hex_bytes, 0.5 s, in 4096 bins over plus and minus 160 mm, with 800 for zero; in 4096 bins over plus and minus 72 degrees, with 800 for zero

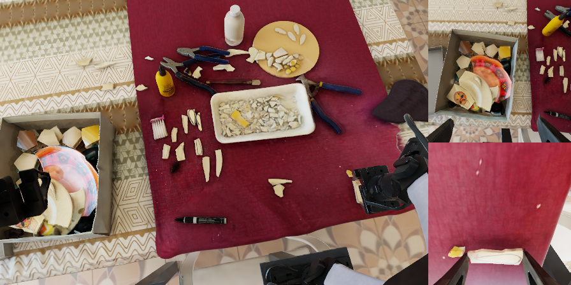R 374 720 94, 2 100 5, 17 5 -98, 61. L -320 428 66, -11 87 48, 98 2 19, 92. Camera 743, -1 95 30, 100 1 0

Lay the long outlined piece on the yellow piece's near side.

7E081F8617D77DA7F62BD800800800800800800000
